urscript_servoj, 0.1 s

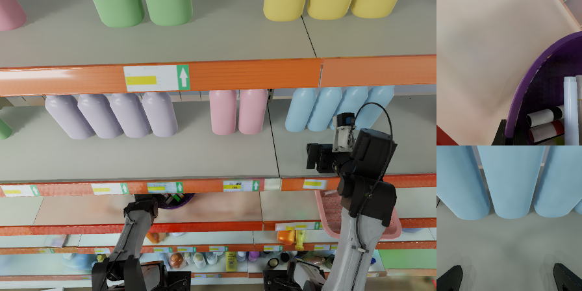R joints -18 67 102 -70 -16 -10, 279 -275 405, 83 1 -56, 0 -100 -2, 92. L joints 5 68 34 -25 -10 -44, 277 285 63, 48 22 -85, 72 -64 24, 7. Camera -106 3 984, 57 2 -82, 0 -100 -3
servoj([-0.3174, 1.1742, 1.7739, -1.2240, -0.2712, -0.1698]) # right
rq_move(0) # right
servoj([0.0938, 1.1932, 0.5976, -0.4445, -0.1682, -0.7667]) # left
rq_move(235) # left

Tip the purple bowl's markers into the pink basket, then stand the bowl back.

servoj([-0.2252, 1.2081, 0.6184, -0.4866, -0.2709, -0.9682]) # left
rq_move(255) # left
